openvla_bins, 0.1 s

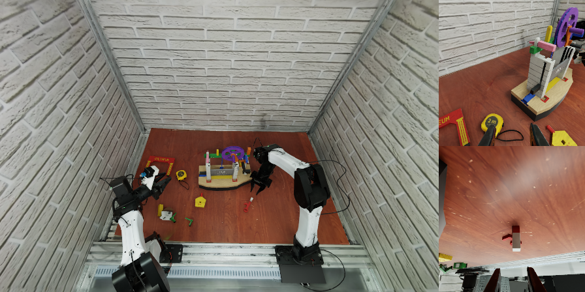R 180 229 894, -30 85 43, 83 45 -32, 26. L -238 139 784, 63 -44 64, 76 51 -40, 34. Camera 915, 2 -62 -79

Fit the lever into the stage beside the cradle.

128 128 128 128 128 128 72 128 128 128 128 128 128 91
